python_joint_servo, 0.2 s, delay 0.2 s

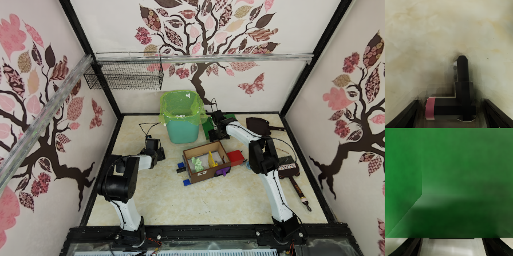R joints 24 142 120 -46 5 13, 524 -90 24, 38 6 -92, 17 -99 0, 74. L joints -7 104 47 6 -12 -16, 417 291 16, 63 15 -76, 22 -97 -1, 82. Camera -124 62 889, 64 0 -76, -2 -100 -1
right.servo_j([0.422, 2.471, 2.091, -0.802, 0.095, 0.229])
right.gripper.move(0.074)
left.servo_j([-0.122, 1.821, 0.821, 0.099, -0.211, -0.282])
left.gripper.move(0.082)

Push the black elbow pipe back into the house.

right.servo_j([0.423, 2.473, 2.084, -0.806, 0.097, 0.229])
